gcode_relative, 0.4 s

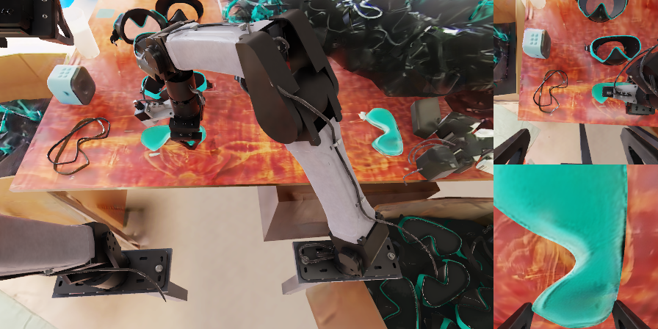R 316 95 37, 2 1 -100, 100 -5 2, 76. L 281 282 319, 48 1 -88, 3 -100 0, 92. Camera -85 -3 555, 51 -6 -86, -6 -100 3

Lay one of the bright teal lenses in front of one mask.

T1 G91 G1 X-0.3 Y-0.5 Z-1.5 A-0.3 B-0.1 C-0.2 S65.4
